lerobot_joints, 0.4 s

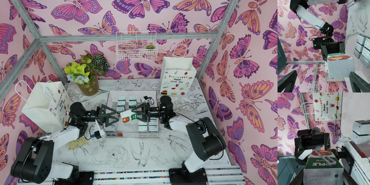R joints 22 93 40 46 -69 88, 279 -22 219, -2 100 -4, -8 -4 -100, 50. L joints -14 80 32 53 78 90, 243 72 258, -4 -100 1, 7 -2 -100, 92. Camera -133 -40 919, 62 -1 -78, -3 -100 -1
{"right_j1.pos": 21.9, "right_j2.pos": 93.3, "right_j3.pos": 40.3, "right_j4.pos": 45.8, "right_j5.pos": -68.6, "right_j6.pos": 87.7, "right_grip.pos": 54, "left_j1.pos": -14.2, "left_j2.pos": 80.1, "left_j3.pos": 32.1, "left_j4.pos": 52.7, "left_j5.pos": 78.2, "left_j6.pos": 90.1, "left_grip.pos": 100}

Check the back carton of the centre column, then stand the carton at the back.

{"right_j1.pos": 26.8, "right_j2.pos": 92.6, "right_j3.pos": 72.4, "right_j4.pos": -20.0, "right_j5.pos": -38.4, "right_j6.pos": 47.8, "right_grip.pos": 42, "left_j1.pos": -7.0, "left_j2.pos": 77.2, "left_j3.pos": 30.2, "left_j4.pos": 42.7, "left_j5.pos": 74.1, "left_j6.pos": 56.1, "left_grip.pos": 100}
